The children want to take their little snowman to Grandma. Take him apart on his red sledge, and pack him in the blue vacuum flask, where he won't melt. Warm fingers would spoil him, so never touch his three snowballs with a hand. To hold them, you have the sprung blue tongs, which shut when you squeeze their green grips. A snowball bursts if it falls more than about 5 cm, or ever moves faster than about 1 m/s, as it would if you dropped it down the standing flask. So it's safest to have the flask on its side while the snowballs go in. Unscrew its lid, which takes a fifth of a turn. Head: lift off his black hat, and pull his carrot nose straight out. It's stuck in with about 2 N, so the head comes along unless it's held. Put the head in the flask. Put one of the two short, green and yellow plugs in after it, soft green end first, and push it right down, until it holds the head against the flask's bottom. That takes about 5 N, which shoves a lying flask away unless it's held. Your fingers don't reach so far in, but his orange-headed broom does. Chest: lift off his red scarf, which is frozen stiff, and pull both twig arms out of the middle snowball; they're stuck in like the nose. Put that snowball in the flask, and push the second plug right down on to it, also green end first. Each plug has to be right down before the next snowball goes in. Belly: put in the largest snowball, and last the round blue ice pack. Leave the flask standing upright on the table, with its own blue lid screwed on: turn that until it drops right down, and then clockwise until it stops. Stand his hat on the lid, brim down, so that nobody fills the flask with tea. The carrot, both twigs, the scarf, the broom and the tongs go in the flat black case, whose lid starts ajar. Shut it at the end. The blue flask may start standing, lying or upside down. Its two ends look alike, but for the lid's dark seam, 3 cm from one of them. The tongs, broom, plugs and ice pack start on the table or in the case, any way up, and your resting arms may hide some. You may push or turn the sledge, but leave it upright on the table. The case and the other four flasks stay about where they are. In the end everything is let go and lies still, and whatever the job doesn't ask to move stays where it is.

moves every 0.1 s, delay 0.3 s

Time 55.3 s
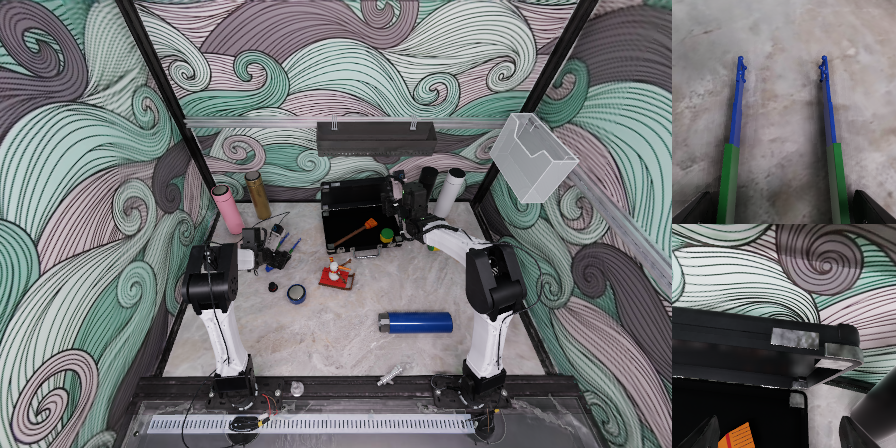C550 R552668426486542590597488521071 L447719398535572560587498451080

R514547467474473480500 L501498501
R515551465473473480500 L501498501
R515556463471473480500
R516560462470473481500
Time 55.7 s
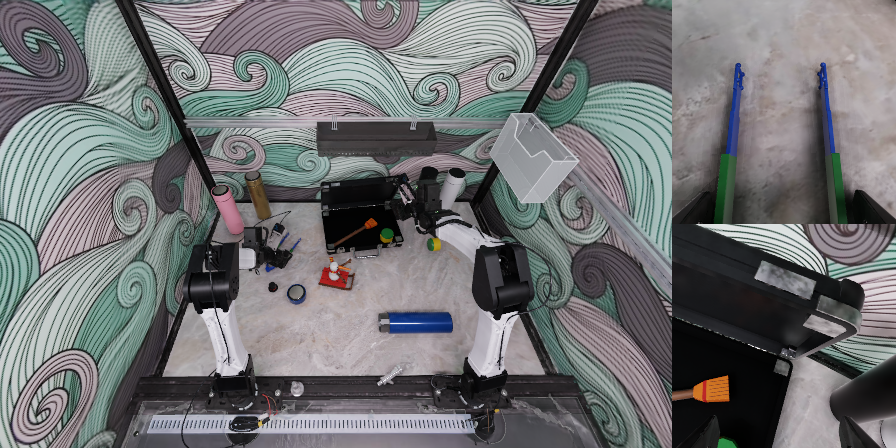C550 R559672425480555581588475539071 L448719399535572560587498451080

R516567461468473481500
R508567461469478486500
R508566459469478487500
R509562457469478487500
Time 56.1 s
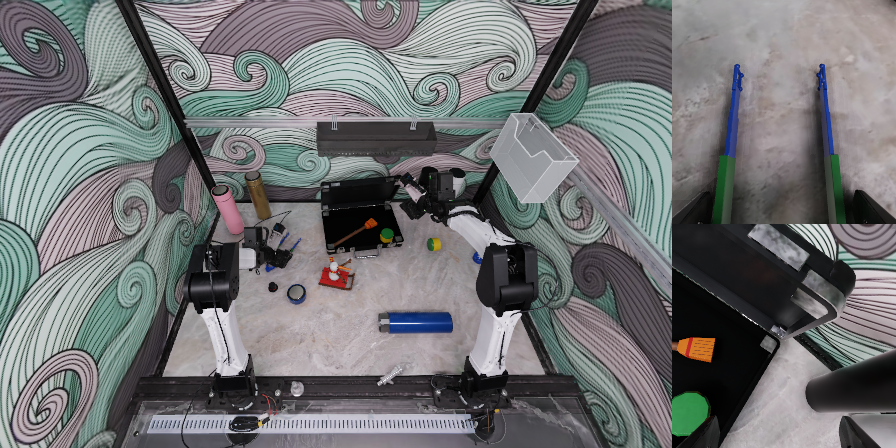C550 R567673424479566572574463556071 L448719399535572560587498451080

R513560458468476486500
R516560456467476485500
R519561453466476485500
R511557452469480490500
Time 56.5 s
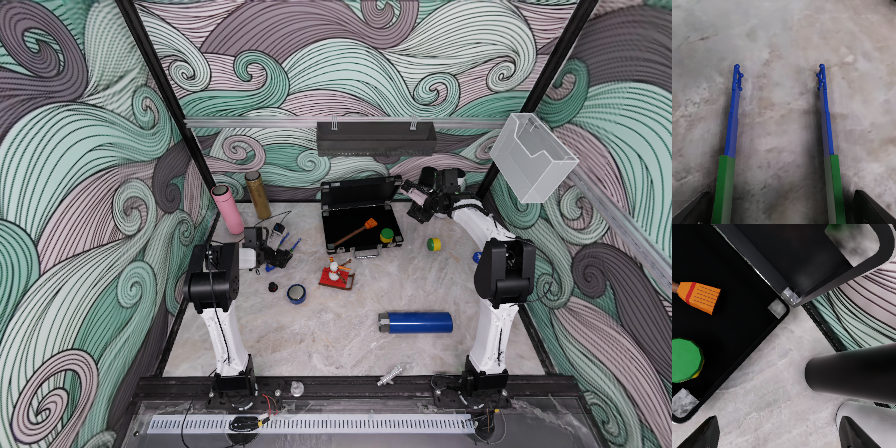C550 R572679422480576562560459569071 L448719399535572560587498451080

R511555451469480489500
R513553451468480488500
R518552453467478486500
R520553450466477485500
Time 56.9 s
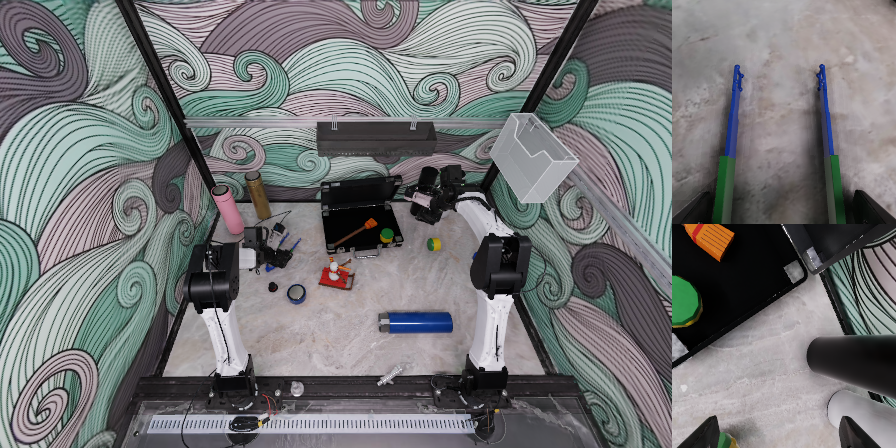C550 R579685420484585550543460581071 L448719399535572560587498451080

R514551448468482490500
R514549446467483490500
R511545447468483491500
R510542452469485492500
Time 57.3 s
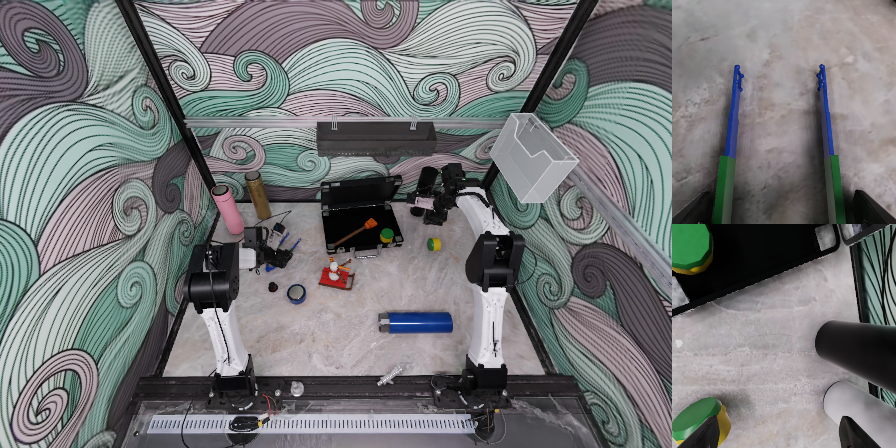C550 R585689420491591540524463589071 L448719399535572560587498451080

R509542450469486493500
R507541450469487495500
R506539450470488496500
R505537451471489497500
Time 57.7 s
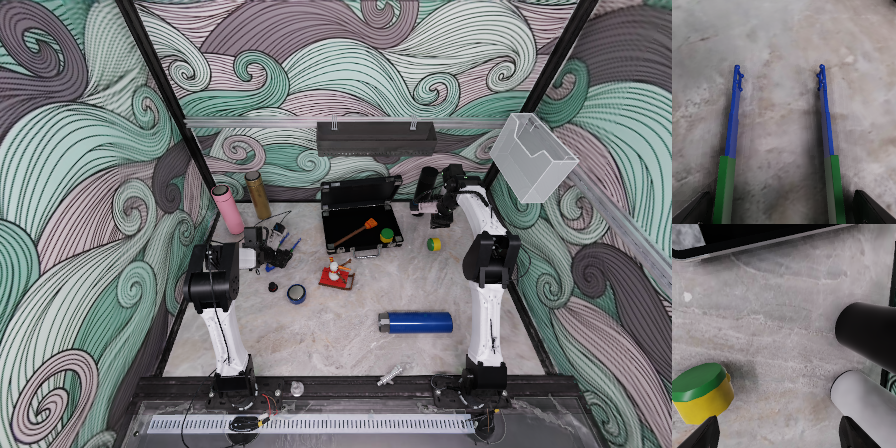C550 R589693418499594533511468594071 L448719399535572560587498451080

R503536452472490498500
R502535453473491498500
R502535454473491498500
R501534455473491499500
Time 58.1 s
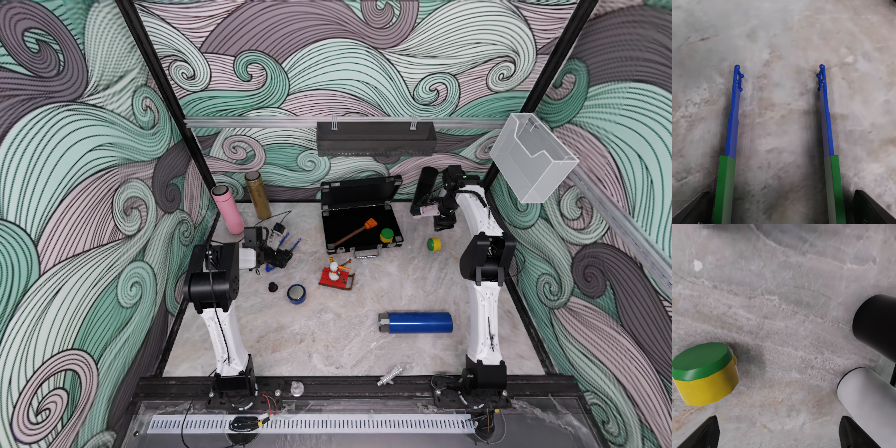C550 R593695416503596528503472596071 L448719399535572560587498451080

R499533456474493500500
R497532456475494502500
R496531455475495503500
R495530456475496503500
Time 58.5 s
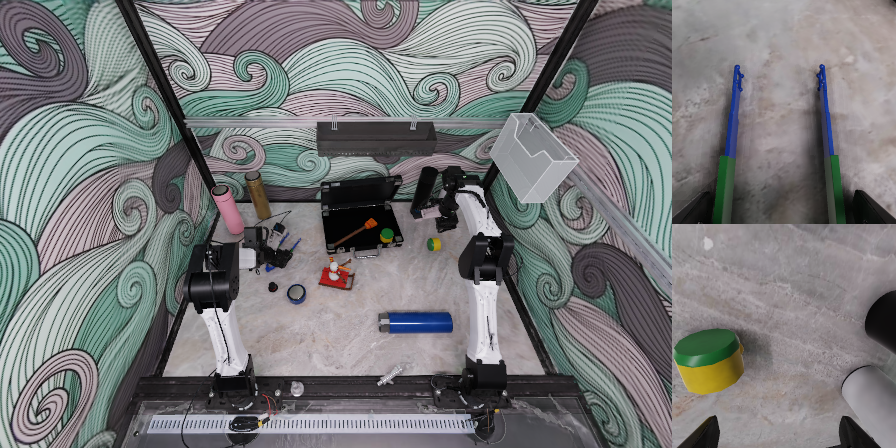C550 R594696416507596526498475597071 L448719399535572560587498451080

R494531456475496503500
R494528459477497503500
R494518464481498503500
R495508469485499503500
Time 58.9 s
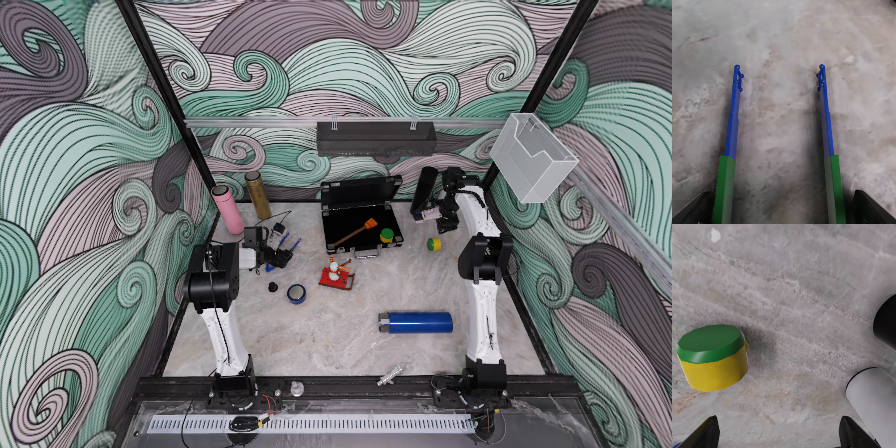C550 R595699414507598520496480598071 L448719399535572560587498451080

R496504475489499502500
R497503480491500502500
R498501485493500501500
R499495492
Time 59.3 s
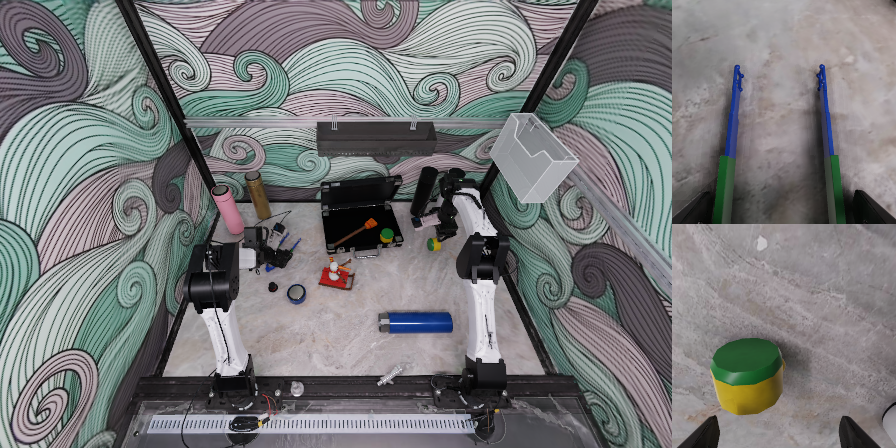C550 R594704409505599510494490599071 L448719399535572560587498451080

R500494497
R501496500
R501498501
hold
